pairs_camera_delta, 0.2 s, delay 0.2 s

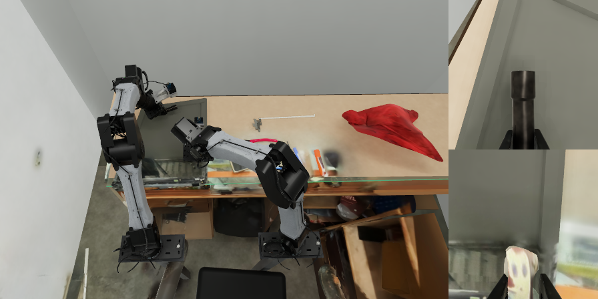R -98 16 973, -17 12 98, 99 2 17, 27. L -246 -155 1084, 36 17 92, 49 80 -34, 18. Camera 937, 2 -49 -87

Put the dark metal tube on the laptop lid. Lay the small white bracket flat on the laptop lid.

R: position x=-23 y=+17 z=+25 rotation rx=-3.5 ry=+0.8 rz=-4.2 grip=-27 | L: position x=-2 y=-3 z=-2 rotation rx=+0.5 ry=+0.2 rz=+1.1 grip=-18
